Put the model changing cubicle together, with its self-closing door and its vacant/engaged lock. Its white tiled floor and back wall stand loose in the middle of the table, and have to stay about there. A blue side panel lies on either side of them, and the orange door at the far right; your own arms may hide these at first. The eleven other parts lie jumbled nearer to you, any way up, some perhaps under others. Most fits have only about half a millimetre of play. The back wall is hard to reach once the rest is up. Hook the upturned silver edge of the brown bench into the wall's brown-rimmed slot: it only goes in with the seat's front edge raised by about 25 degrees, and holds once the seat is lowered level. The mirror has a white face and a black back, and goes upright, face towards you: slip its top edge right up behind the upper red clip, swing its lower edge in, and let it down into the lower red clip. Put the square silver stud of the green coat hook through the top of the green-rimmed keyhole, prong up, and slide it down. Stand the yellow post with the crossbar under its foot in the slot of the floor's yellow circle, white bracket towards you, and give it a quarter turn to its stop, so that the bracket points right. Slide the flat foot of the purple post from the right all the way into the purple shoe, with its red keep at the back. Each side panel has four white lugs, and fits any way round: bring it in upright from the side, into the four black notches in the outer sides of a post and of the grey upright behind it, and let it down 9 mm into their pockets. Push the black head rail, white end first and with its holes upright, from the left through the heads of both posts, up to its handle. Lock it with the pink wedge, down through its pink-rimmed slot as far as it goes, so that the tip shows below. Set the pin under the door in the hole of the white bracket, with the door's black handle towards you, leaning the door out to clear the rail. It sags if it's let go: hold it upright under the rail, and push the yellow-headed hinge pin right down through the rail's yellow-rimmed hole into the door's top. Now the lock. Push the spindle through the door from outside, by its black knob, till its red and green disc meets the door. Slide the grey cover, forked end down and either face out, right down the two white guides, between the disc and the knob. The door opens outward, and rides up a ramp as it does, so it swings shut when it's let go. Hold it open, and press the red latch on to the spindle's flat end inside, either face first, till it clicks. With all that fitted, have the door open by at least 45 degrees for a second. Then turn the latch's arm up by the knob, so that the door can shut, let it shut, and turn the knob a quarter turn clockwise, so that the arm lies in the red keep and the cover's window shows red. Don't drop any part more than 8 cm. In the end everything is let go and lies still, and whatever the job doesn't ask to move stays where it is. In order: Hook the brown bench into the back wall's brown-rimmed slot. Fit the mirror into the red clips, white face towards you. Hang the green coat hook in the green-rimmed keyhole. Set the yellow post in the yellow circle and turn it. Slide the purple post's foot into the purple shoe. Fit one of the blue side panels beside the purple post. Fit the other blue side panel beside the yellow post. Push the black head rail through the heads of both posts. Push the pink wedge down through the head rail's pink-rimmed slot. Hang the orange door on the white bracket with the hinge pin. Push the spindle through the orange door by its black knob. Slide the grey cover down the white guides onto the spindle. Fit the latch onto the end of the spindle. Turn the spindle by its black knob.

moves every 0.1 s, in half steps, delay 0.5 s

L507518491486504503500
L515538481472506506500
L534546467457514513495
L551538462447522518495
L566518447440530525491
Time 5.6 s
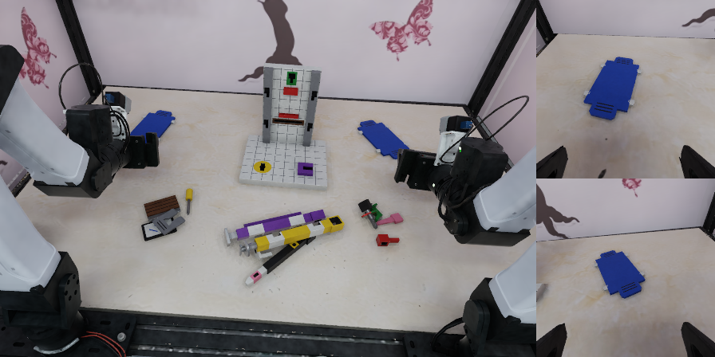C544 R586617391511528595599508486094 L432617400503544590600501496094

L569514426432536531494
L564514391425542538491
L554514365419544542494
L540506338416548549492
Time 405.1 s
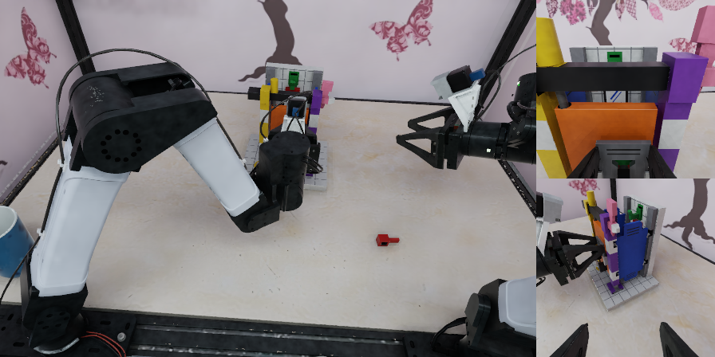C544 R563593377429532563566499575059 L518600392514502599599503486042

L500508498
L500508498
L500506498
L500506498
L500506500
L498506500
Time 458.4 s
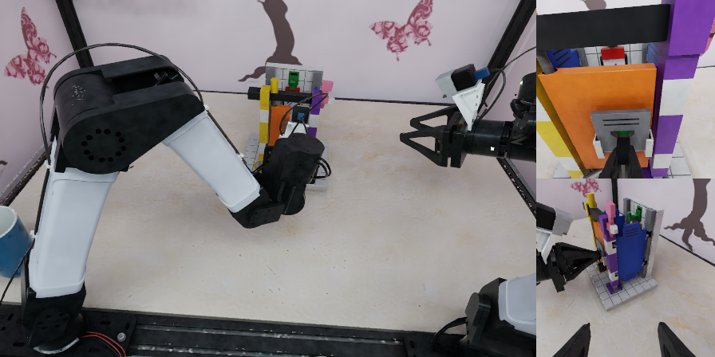C544 R564593378428531562565499576056 L517606390512517598598514486010

L496496500507498566491
L496494500507498566491
L496494500509498565491
L496494500509498564491
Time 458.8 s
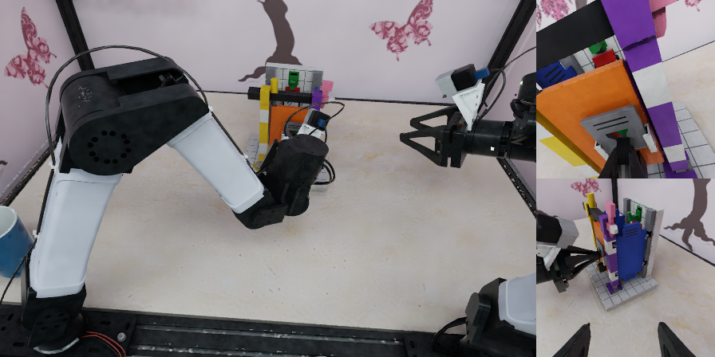C544 R564593378428531562565499576056 L518607390507516598589544487010

L498492500509498564491
L498492500509498564491
L498492500509498564491
L498490500509498562491
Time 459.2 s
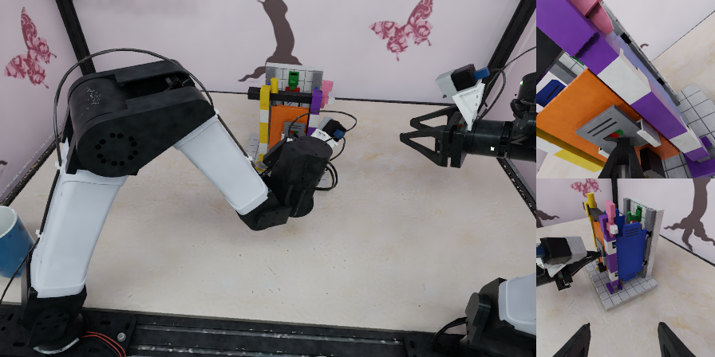C544 R564593378428531562565499576056 L518607390502514599569571489010

L498490500509498562491
L498490500509498562491
L498490500509498562491
L500492500509498560491
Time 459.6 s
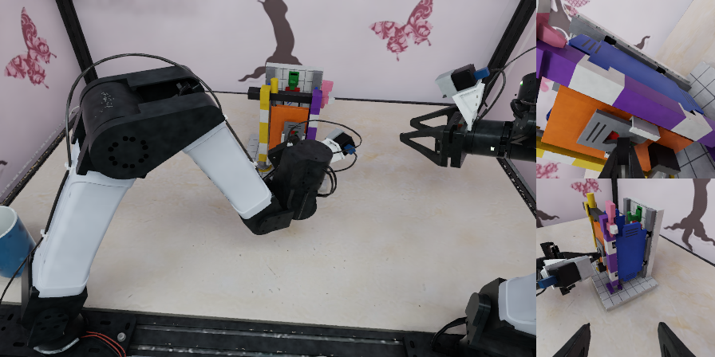C544 R564593378428531562565499576056 L518608390498510600543590492010

L500494500506498546491
L498498500504500532491
L498498500503500518491
L498500500503500508491
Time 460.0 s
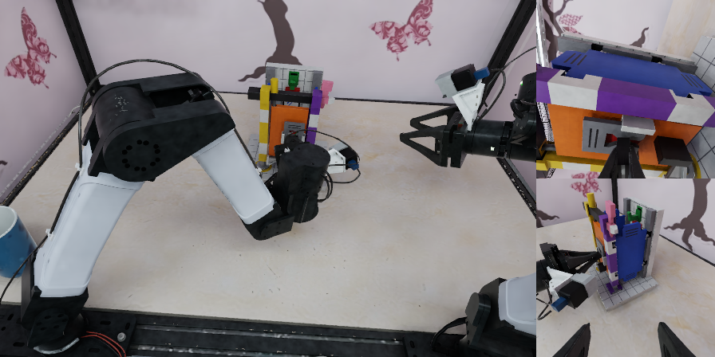C544 R564593378428531562565499576056 L518608390496505600513599496010

hold
hold
hold
hold
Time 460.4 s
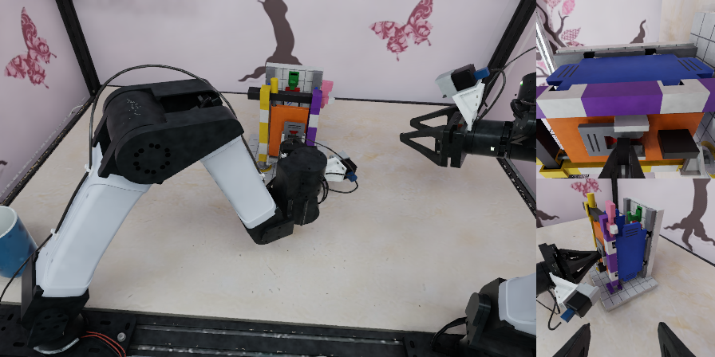C544 R564593378428531562565499576056 L518608390495501600490600498010

L498500500500500500517
L498500500500500500517
L498500500500500500514
hold
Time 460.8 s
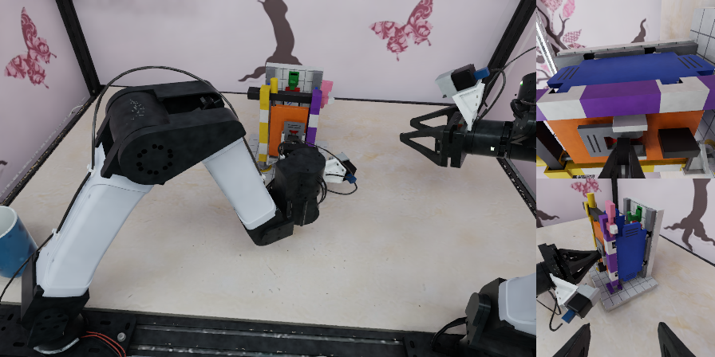C544 R564593378428531562565499576056 L518608390495500600487599499010

hold
hold
L497500488500498498500
L494498476
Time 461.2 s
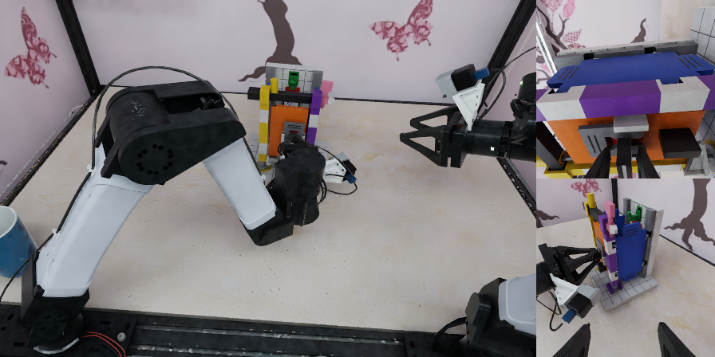C544 R564593378428531562565499576056 L518608390495500600487599499025

L494500454500496498500
L495500434
L502496418
L503492415500500498500
L496486442
L490480471
L487474491502496494500
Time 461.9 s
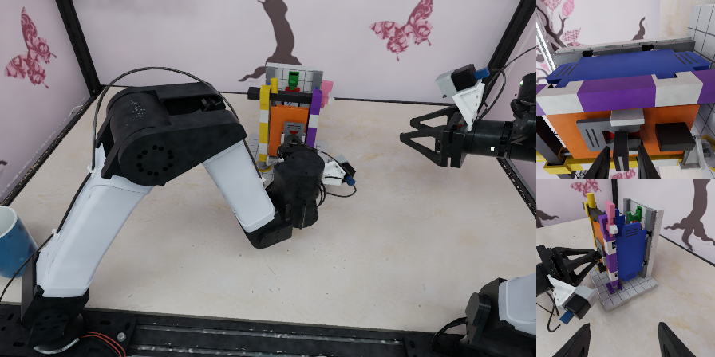C544 R564593378428531562565499576056 L517609387494500600487599499025

L486472497502494494500
L488474497502496494500
L488476497502496494500
L492480497502496496500
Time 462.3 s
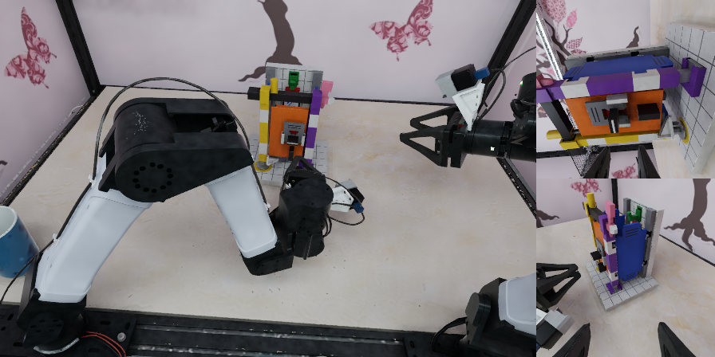C544 R564593378428531562565499576056 L520612375497501600485599499025

L496490498
hold
hold
hold
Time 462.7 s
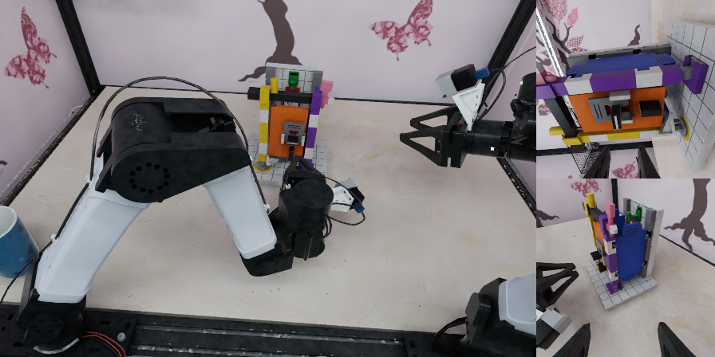C544 R564593378428531562565499576056 L519611375496501600486599499025

hold
hold
hold
hold
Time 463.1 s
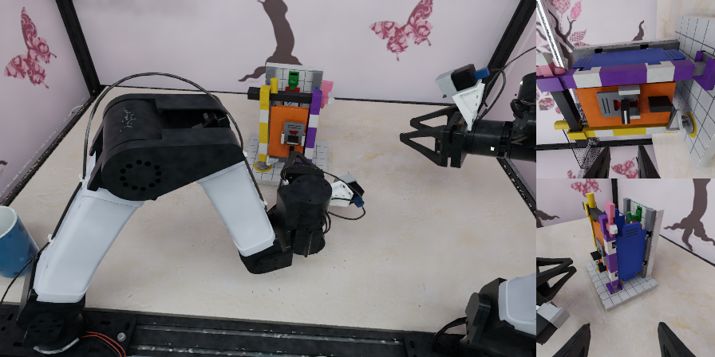C544 R564593378428531562565499576056 L518608375494500600488599499025

hold
hold
hold
hold
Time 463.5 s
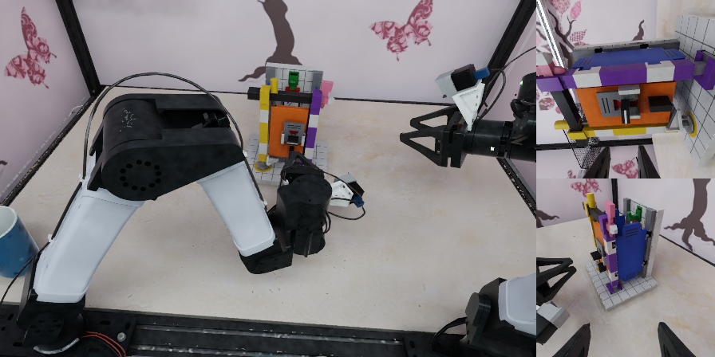C544 R564593378428531562565499576056 L518608375494500600488599499025

hold
hold
hold
hold
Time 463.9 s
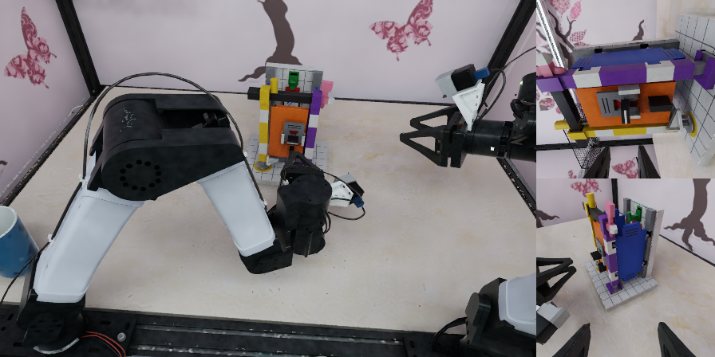C544 R564593378428531562565499576056 L518608375494500600487599499025

done
